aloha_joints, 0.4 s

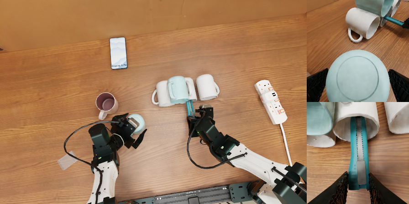R joints 37 96 35 10 11 39, 317 -57 42, 61 21 -77, -2 -96 -28, 32. L joints 10 92 30 10 45 43, 330 185 75, 54 -63 -56, -76 -65 0, 97. Camera 225 124 957, 20 -3 -98, -15 -99 0
[0.172, 1.612, 0.523, 0.168, 0.792, 0.756, 1.00, 0.640, 1.680, 0.615, 0.168, 0.192, 0.678, 0.33]

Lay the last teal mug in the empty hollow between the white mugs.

[0.165, 1.641, 0.522, 0.184, 0.773, 0.750, 1.00, 0.595, 1.761, 0.682, 0.187, 0.148, 0.621, 0.00]
